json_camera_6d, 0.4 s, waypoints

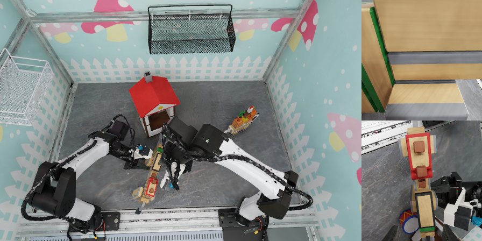R -48 153 738, -50 48 72, -84 -48 -26, 47. L -133 184 902, 79 48 39, -21 80 -56, 30. Camera 986, 2 -51 -86
{"right": {"position": [-0.048, 0.153, 0.738], "rotation": [-0.221, 0.735, -0.641, -0.838, -0.479, -0.261], "gripper": 0.047}, "left": {"position": [-0.133, 0.184, 0.902], "rotation": [0.578, -0.361, -0.732, -0.211, 0.800, -0.561], "gripper": 0.030}}

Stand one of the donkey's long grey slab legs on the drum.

{"right": {"position": [0.013, 0.109, 0.767], "rotation": [-0.405, 0.779, -0.479, -0.830, -0.533, -0.165], "gripper": 0.048}, "left": {"position": [-0.116, 0.192, 0.905], "rotation": [0.582, -0.369, -0.725, -0.205, 0.796, -0.569], "gripper": 0.000}}
